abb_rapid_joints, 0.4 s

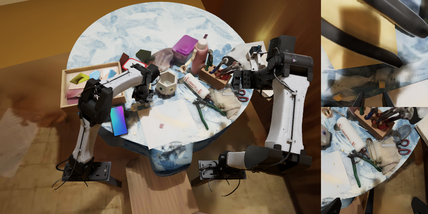R joints -13 78 97 -84 -7 -12, 274 -355 301, 44 2 -90, 0 -100 -2, 95. L joints -36 129 104 -66 -1 -25, 347 61 32, -1 4 -100, -20 -98 -4, 25. Camera -127 -16 857, 48 -1 -88, -1 -100 1
T_ROB_R: MoveAbsJ [-13.4,77.7,97.0,-84.3,-6.8,-12.1], vmax, fine, tool0;
T_ROB_R: g_MoveTo 94.6;
T_ROB_L: MoveAbsJ [-36.1,129.4,103.6,-65.9,-1.3,-25.3], vmax, fine, tool0;
T_ROB_L: g_MoveTo 24.7;

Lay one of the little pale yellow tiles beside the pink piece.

T_ROB_L: MoveAbsJ [-36.4,130.3,102.9,-63.9,0.0,-26.5], vmax, fine, tool0;
T_ROB_L: g_MoveTo 24.0;
